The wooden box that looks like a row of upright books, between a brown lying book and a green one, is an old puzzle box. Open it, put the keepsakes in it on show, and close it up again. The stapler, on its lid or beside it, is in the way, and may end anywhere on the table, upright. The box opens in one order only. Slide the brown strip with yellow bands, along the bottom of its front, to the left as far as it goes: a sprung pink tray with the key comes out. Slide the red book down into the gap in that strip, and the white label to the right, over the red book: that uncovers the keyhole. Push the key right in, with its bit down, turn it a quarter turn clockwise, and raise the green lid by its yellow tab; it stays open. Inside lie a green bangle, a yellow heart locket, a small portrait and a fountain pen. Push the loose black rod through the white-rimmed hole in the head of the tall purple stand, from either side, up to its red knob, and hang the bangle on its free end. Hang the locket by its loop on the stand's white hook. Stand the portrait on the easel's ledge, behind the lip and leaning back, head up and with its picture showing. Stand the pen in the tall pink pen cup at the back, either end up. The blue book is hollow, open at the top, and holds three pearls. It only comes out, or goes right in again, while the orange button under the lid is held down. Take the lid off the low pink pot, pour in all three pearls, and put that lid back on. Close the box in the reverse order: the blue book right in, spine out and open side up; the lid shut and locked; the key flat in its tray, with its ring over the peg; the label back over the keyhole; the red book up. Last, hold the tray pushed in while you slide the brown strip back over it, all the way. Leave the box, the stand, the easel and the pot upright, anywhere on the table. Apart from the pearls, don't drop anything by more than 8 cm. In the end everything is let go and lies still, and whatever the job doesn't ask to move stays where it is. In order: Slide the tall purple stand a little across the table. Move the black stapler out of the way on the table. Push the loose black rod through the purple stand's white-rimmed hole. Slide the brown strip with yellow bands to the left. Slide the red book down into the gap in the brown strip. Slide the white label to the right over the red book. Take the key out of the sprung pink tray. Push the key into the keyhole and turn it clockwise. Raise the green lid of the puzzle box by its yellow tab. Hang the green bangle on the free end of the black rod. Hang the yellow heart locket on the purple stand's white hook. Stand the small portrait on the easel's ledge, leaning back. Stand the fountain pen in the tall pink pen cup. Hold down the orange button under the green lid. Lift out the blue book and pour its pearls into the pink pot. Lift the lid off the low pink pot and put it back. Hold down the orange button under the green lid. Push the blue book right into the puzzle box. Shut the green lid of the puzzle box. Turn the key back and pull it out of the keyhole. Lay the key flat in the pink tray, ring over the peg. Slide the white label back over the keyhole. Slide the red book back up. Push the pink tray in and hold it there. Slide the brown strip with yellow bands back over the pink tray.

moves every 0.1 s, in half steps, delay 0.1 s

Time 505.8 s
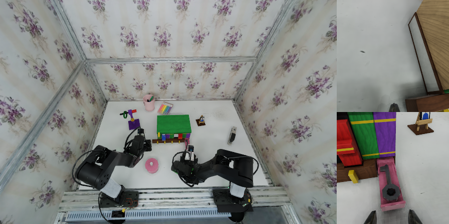C550 R538715346513539591599501486039 L471717364525561575595470493000

R511510496495498493500
R507508498
R503504500
R503504500
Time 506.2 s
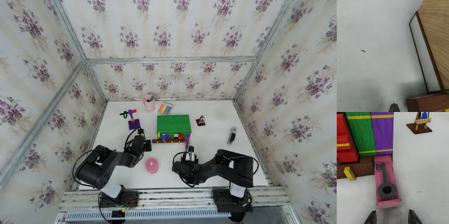C550 R539716346513539591599498486039 L471717365524561576595470493000

R503504500
R503504500
R501504498
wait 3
R503504500
hold
hold
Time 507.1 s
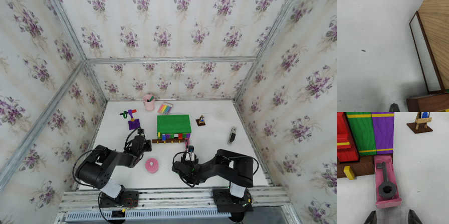C550 R539716346513540591599498487039 L470717365524561576595470493000

hold
hold
R501500498500500500470
R500500500500500500470
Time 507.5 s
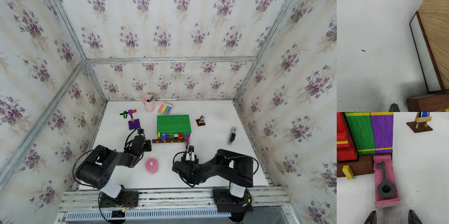C550 R539716346513540591599498487025 L470717365524561576595470493000

R500498500500500500484
hold
hold
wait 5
R497500503
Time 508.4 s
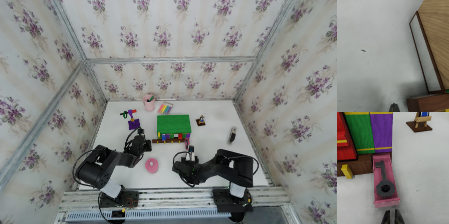C550 R539717346513540591599497487009 L470717365524561576595470493000

R496502505
R494504511
R493508515
R492508522
R491506527
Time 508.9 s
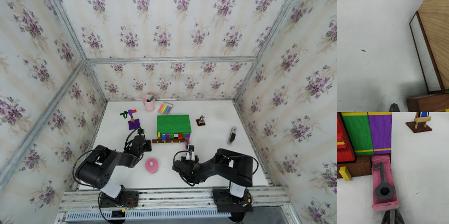C550 R540717348514540590599497486009 L470717365524561576595470493000

R489502530
R488500531
R488500531
R486498533
